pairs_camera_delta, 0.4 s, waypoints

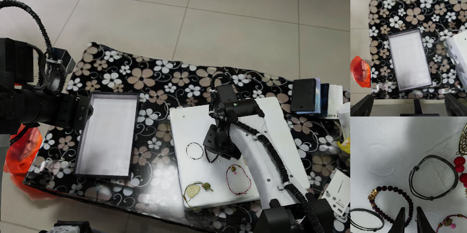R 131 104 730, -1 45 89, 91 38 -18, 16. L -239 -22 559, 10 -4 99, 97 22 -9, 94. Camera 812, 0 -45 -89

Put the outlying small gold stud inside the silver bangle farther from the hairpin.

R: position x=-3 y=-22 z=-23 rotation rx=+1.7 ry=-0.6 rz=+0.1 grip=-1 | L: position x=+0 y=+0 z=+0 grip=+1
